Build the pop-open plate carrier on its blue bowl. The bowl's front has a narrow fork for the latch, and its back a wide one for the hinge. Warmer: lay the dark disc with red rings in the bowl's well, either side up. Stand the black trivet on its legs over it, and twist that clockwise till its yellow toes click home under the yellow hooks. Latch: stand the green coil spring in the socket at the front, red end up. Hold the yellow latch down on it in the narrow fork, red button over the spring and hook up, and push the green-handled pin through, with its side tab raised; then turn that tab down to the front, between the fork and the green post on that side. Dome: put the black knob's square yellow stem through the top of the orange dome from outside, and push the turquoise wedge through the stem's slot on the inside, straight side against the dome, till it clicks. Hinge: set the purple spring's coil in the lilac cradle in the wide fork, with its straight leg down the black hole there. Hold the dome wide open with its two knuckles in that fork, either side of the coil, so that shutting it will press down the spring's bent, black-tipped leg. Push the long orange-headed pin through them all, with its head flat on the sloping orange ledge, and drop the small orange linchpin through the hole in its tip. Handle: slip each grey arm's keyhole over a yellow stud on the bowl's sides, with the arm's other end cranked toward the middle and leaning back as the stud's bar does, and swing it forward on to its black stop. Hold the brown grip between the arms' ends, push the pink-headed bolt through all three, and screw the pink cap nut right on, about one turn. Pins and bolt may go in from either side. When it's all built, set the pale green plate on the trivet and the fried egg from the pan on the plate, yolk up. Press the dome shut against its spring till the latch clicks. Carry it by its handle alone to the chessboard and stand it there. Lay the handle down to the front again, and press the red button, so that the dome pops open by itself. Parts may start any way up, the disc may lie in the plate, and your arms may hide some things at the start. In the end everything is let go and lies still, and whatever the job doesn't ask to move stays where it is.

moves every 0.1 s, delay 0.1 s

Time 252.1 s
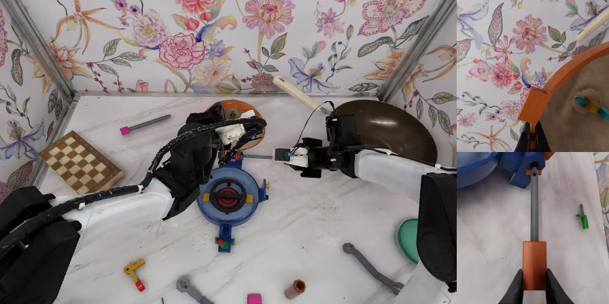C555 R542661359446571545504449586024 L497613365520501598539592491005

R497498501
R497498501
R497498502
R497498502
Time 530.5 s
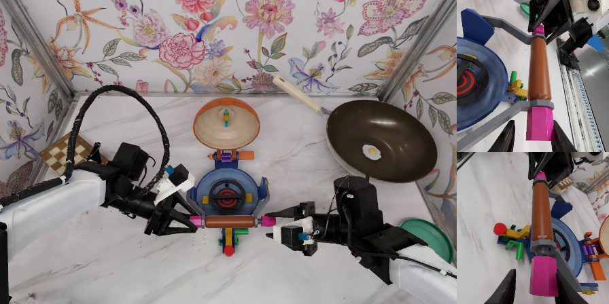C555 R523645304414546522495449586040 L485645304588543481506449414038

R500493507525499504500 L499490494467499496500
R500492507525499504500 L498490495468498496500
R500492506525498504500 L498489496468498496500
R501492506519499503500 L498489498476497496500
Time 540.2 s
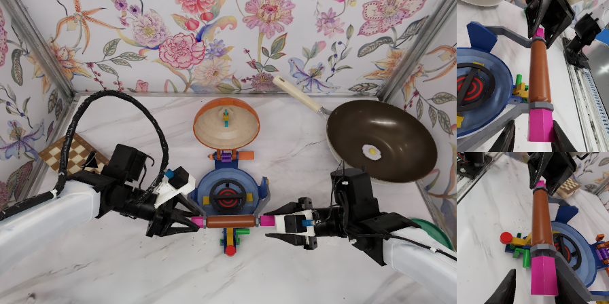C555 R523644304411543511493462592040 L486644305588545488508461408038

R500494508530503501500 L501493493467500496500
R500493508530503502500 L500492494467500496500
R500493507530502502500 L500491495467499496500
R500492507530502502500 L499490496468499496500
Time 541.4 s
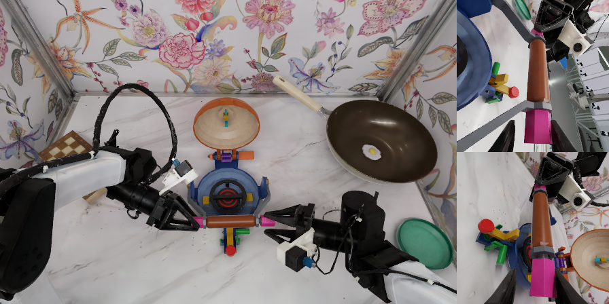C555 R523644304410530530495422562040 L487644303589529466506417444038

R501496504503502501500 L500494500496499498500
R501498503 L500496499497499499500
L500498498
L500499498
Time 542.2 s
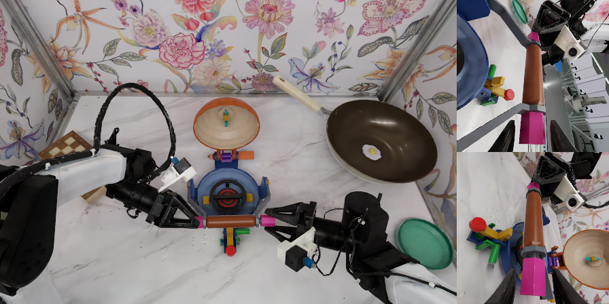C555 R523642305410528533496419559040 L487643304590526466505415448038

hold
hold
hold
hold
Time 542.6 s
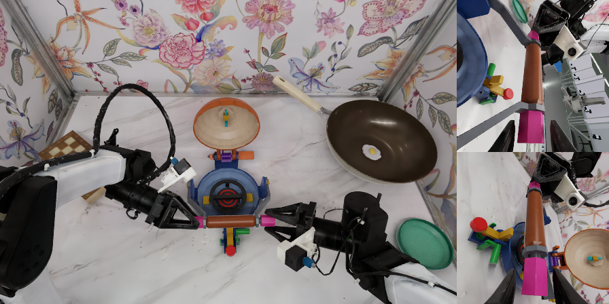C555 R523642305410528532496420560040 L487643303590526466505415448038

hold
hold
hold
R501500500500501500495 L500501500500501500495
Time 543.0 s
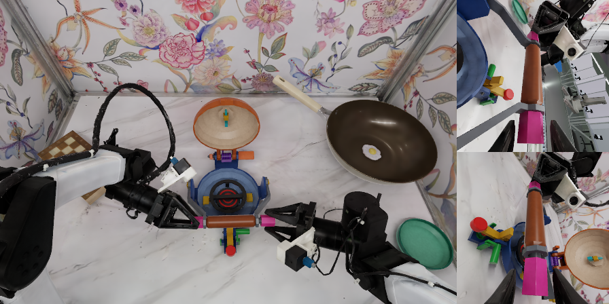C555 R523643305410528532496420560040 L487643304591526466505415448038

R503499501500501500495 L500502500500501500495
R503499501500501500492 L500502500500501500492
R502499500500501500492 L500502501500500501492
R501499500500500500492 L500502501499500501492
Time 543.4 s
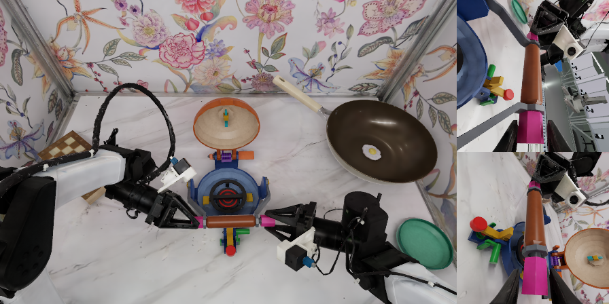C555 R523643305410528533496420560032 L487643303590526466505415447030

R501499500500500500492 L500502501499500501492
R501499500500500500492 L500502501499500501492
R501499500500500500492 L500501501499500501492
R501499500500500500492 L500501501499500500495
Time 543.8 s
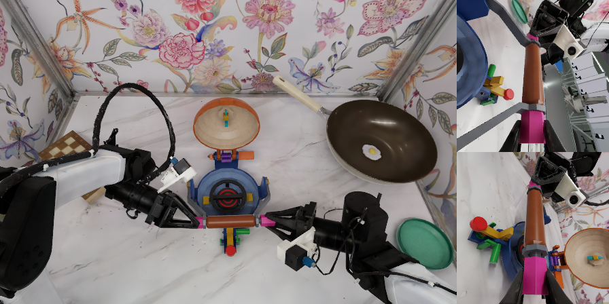C555 R523643305410528533496420560022 L487643303590526466505415447024

R501499500500500500495 L500501501499500500495
R501499500500500500495 L500501501499500500506
R500500500493500500506 L501502500508501501500
R500500500487500499500 L501502499516501501500
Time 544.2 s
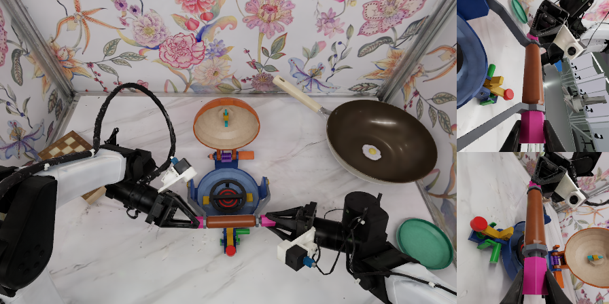C555 R523643305410529533496421561022 L487643304590526466505415447024

R500500500480500499500 L501502499524501501500
R499500500477500499500 L500502501530501502500
R500501500475500499500 L500502501531501502500
R500502499474500500500 L500502502531501502500
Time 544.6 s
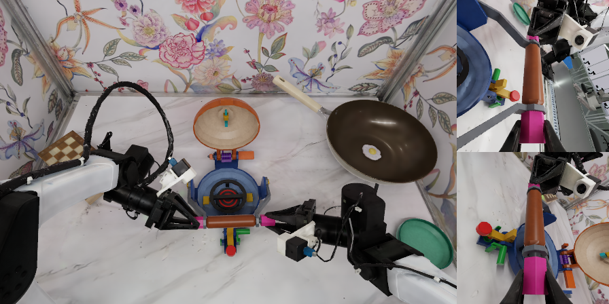C555 R523642306410536526495434575022 L487642303590534473505429430024

R500502499474500500500 L500503502531501502500
R500502500475500500500 L500502502531500502500
R500501500474500500500 L500502502532500502500
R500501500474500500500 L500501502532500502500
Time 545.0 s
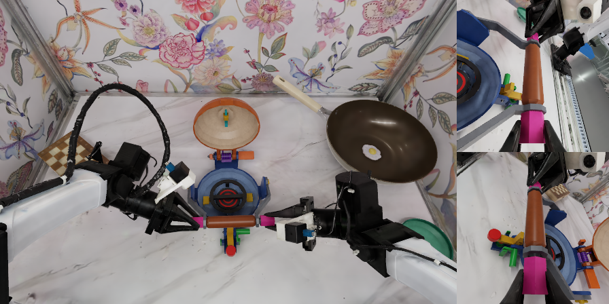C555 R522643306410542515494454588022 L487643303589541483506451413024

R500501500474501499500 L501501503532501502500
R501501500475501499500 L501501503531501501500
R501501500475501499500 L500502502532501501500
R500501500475501499500 L500502502533501501500
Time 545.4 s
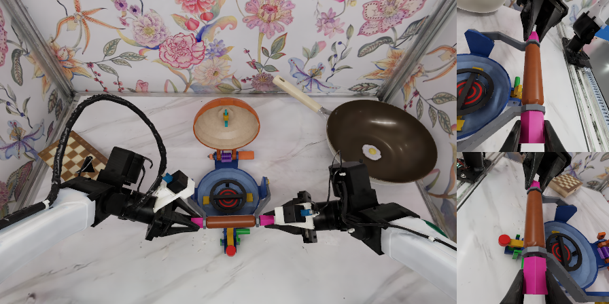C555 R522643306411545504493477597022 L487643303589546495506476403024

R500501499474501499500 L500501502533501502500
R501501499474501499500 L501501503533501502500
R501501499474500499500 L501501503533501502500
R501501499474500499500 L501501503533501501500
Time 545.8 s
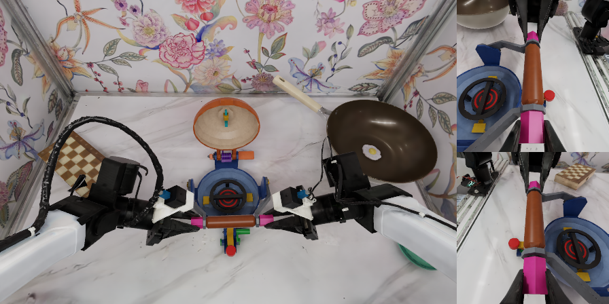C555 R522643306412546495493498600022 L487643303588547506506501400024

R501501499475500499500 L500500503533501501500
R501501499476500499500 L500500503533501502500
R501501499476500499500 L500499503533501502500
R501501499475500499500 L500499502533500502500
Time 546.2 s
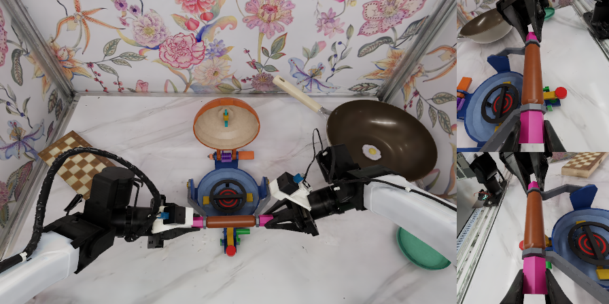C555 R522643306412545483493524597022 L487643303588544518505529404024

R501501499476500499500 L500499502533500501500
R501501499476500499500 L500499502533500501500
R501501499476500500500 L500499502533501502500
R501501500477500500500 L500498502534500502500
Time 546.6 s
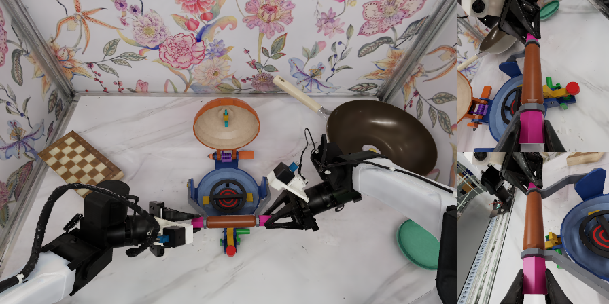C555 R522643306413541472494547588022 L487643303587538530505554416024

R500501500477500500500 L500498502534500502500
R500501500477500500500 L499498502534500502500
R500501501484500500500 L499498502525500501500
R501501501491500501500 L499498502517500501500
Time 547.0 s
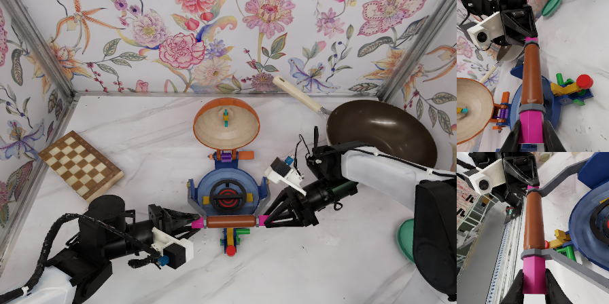C555 R522644306413533463495569573022 L487643303587529539503577437024

R501501501497500501500 L499498501511499501500
L499499501508499501500
R500502501 L499499501506499501500
L499499501506499500500
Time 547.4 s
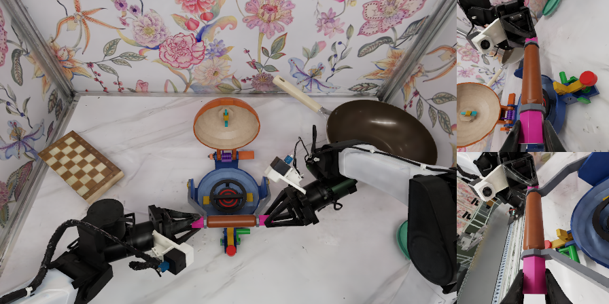C555 R522644306413533462495569572022 L487643303587527540502580441024

L499499501505499500500
L499499500503499500500
hold
hold
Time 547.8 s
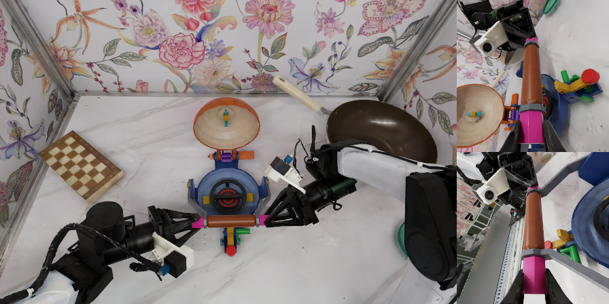C555 R522644306413531462494570571022 L487643303587526541502583444024

hold
hold
L500500500499500500515
L500500500499500500515
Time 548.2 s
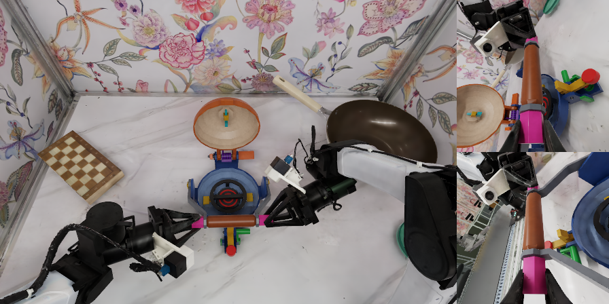C555 R522644306413531462494571571022 L487643303587526542502583444028

L500499500499500499510
L501498500
L501497500
L501497500
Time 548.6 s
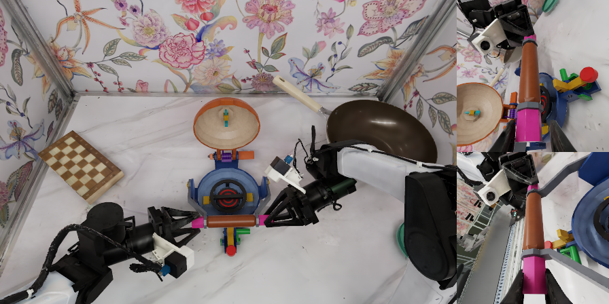C555 R522644306413531462494571571022 L487644303587527542502583444037

L500497501492500499500
L500497501484499498500
L500496502478499498500
L500495502475500498500
L500498500472500498500
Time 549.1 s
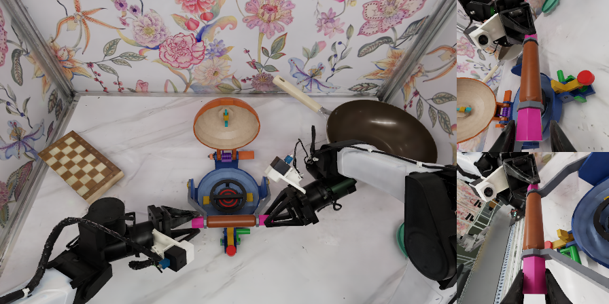C555 R522644306413531462494571571022 L486643304586532539504573432037

L500501497470501499500
L501504495468501499500
L501504495467501499500
L500504495467501498500
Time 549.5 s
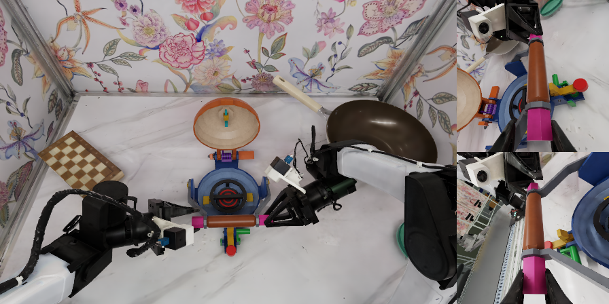C555 R522644306413531462494571571022 L487643305586540530505552415037

L500503494468501498500
L500501494468501498500
L501500493468501498500
L501499494469501498500
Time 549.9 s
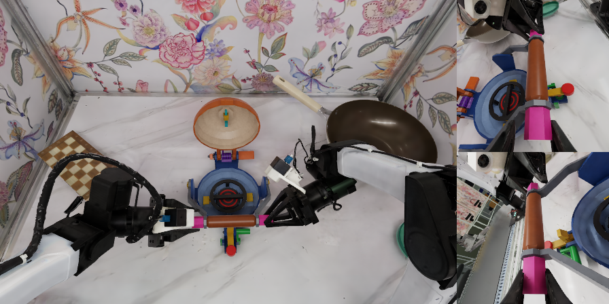C555 R522644306413531462494571570022 L486643305587547519507526404037

L500499493469501498500
L500498493468501497500
L500497493468501497500
L500497493468501497500
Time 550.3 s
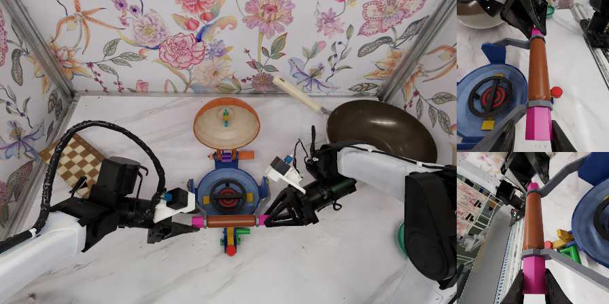C555 R522644306413531462494571570022 L486644305587549505508497400037

L500496494469501497500
L500495494477501497495
L500494494485501497495
L500493495492501497492
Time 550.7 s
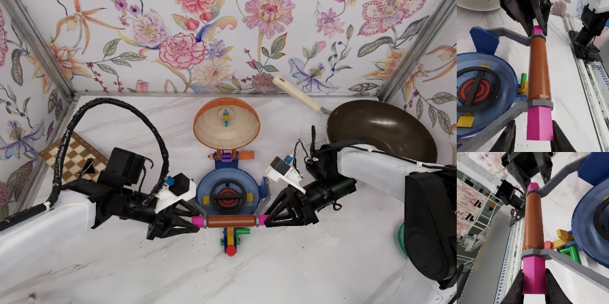C555 R522644306413531462494571570022 L486645304587549494508475404034

L501493498495501497492
L501493500497501497492
L501493500497501497492
L501495501498501497492
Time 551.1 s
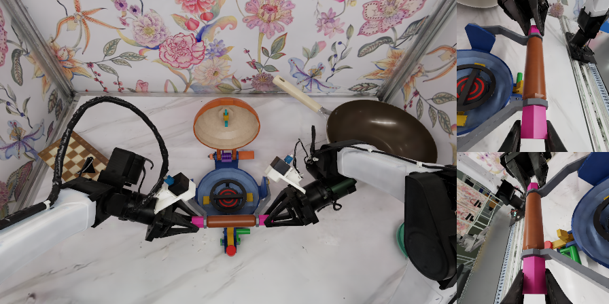C555 R522644306413531462494571570022 L486644303587548492507472404024

L501496502500500498492
L501496502501500498495
L501496502502500499495
L502497502509501499506
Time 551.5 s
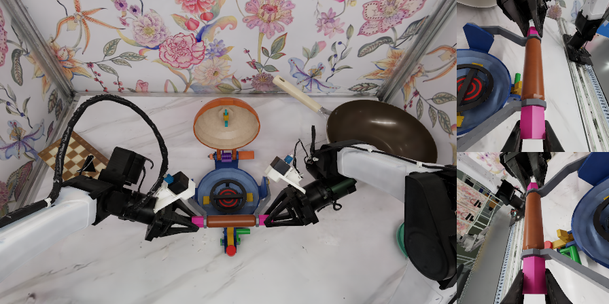C555 R522644306413531462494571570022 L486644303588547491507469405022

L502497501516501499500
L502497501523501500500
L502497502528501500500
L502498502530501501500
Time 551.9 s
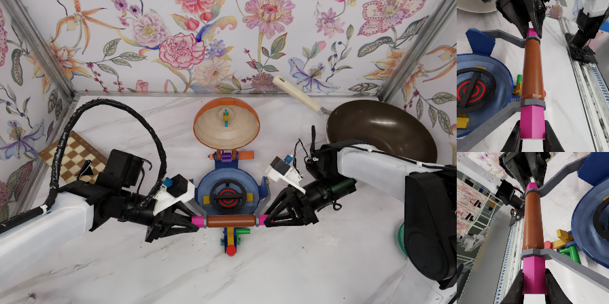C555 R522644306413531462494570571022 L486643303588548497507482402022

L502499503530501501500
L501498503531501501500
L501498503531501501500
L501498503531501501500
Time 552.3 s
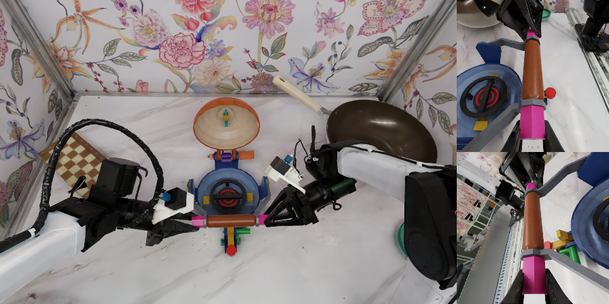C555 R522644306413531462494570571022 L486644303587548509507506400022

L501497502531501501500
L501497502531501502500
L501497502531501502500
L501497502531501502500
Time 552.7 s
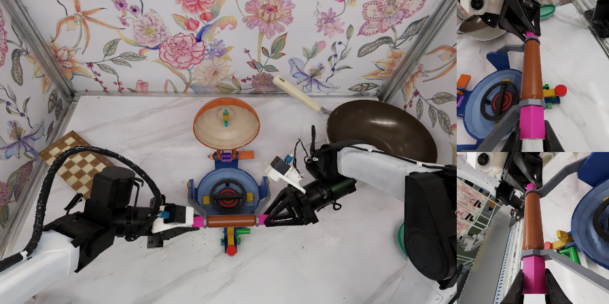C555 R522644306413531462494570571022 L486644303587546518506527404022

L501497501531501501500
L501497501532501501500
L501496501533501502500
L501496501534501502500
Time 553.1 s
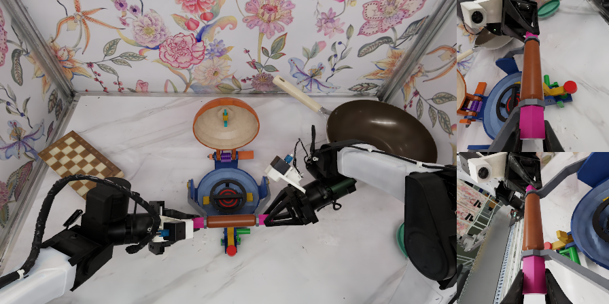C555 R522644306413531462494570571022 L486644304587540529506550414022

L500495501535501503500
L500495501536501503500
L500494502538502503500
L500495501532502503500
